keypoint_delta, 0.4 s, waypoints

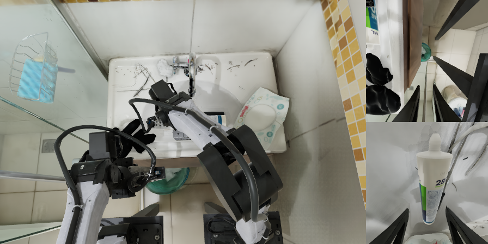R 26 776 201, 21 97 15, -5 -15 99, 67. L -129 725 24, 26 97 2, 12 -1 -99, 22. Camera 769, 1 97 26, 100 -1 0

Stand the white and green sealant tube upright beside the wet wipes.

R497494507497502500497499508 L500500500499500504500500496
